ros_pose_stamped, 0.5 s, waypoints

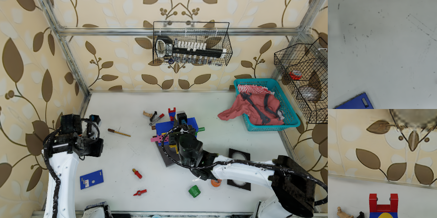R 338 15 259, 98 20 -6, 20 -98 -1, 10. L 240 333 213, 45 -7 -89, -14 -99 1, 15. Camera -120 54 893, 63 2 -78, 1 -100 -2
right_pose: {position: {x: 0.3380, y: 0.0153, z: 0.2588}, orientation: {x: -0.725, y: -0.070, z: -0.681, w: 0.070}}
right_gripper: {position: 0.0096}
left_pose: {position: {x: 0.2401, y: 0.3333, z: 0.2128}, orientation: {x: 0.969, y: -0.067, z: 0.235, w: 0.020}}
left_gripper: {position: 0.0148}

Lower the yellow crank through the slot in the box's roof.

right_pose: {position: {x: 0.3391, y: 0.0162, z: 0.2424}, orientation: {x: -0.726, y: -0.070, z: -0.681, w: 0.070}}
right_gripper: {position: 0.0000}
left_pose: {position: {x: 0.2403, y: 0.3324, z: 0.2132}, orientation: {x: 0.968, y: -0.070, z: 0.240, w: 0.019}}
left_gripper: {position: 0.0154}
